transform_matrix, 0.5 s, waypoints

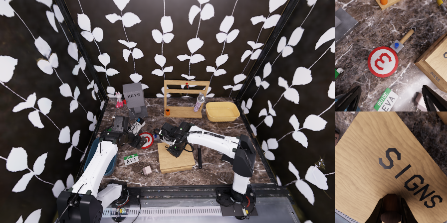R 199 13 122, 6 7 -100, 79 -62 1, 25. L 267 224 170, 47 -33 -82, -57 -82 0, 94. Camera -131 74 873, 64 -2 -77, -1 -100 1
right matrix: 0.613 0.788 0.061 0.199 0.785 -0.616 0.070 0.013 0.093 0.005 -0.996 0.122; gripper: 0.025
left matrix: 0.670 -0.574 0.471 0.267 -0.470 -0.819 -0.330 0.224 0.575 0.000 -0.818 0.170; gripper: 0.094

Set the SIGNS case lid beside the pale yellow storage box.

right matrix: 0.799 0.597 0.072 0.253 0.595 -0.802 0.042 -0.159 0.083 0.009 -0.996 0.137; gripper: 0.012
